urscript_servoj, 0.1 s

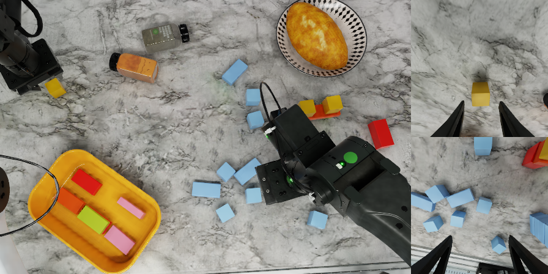R joints 33 84 64 -61 2 19, 236 -158 102, 12 4 -99, 24 -97 -1, 79. L joints 3 137 124 -73 1 -26, 480 322 52, 6 -1 -100, 47 -88 4, 49. Camera 152 -3 749, 25 -1 -97, -6 -100 0
servoj([0.5676, 1.4720, 1.1098, -1.0720, 0.0272, 0.3332]) # right
rq_move(35) # right
servoj([0.0465, 2.3995, 2.1611, -1.2793, 0.0214, -0.4537]) # left
rq_move(118) # left

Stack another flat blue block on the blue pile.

servoj([0.7061, 1.5504, 1.1736, -1.0114, 0.0657, 0.6168]) # right
rq_move(120) # left
